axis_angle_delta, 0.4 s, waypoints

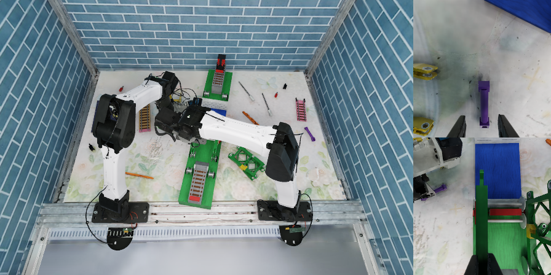R 254 33 178, 52 -8 -85, -19 -98 -2, 11. L 390 137 51, 5 -14 -99, -97 -23 -2, 34. Camera -171 13 890, 49 -3 -87, -1 -100 2

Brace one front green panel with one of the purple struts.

right position: -0.1 0.1 -0.4; rotation: -0.56 0.66 0.50 1.0; gripper: 0.0
left position: -0.1 0.0 -2.2; rotation: -0.65 -0.28 0.70 0.7; gripper: 3.3
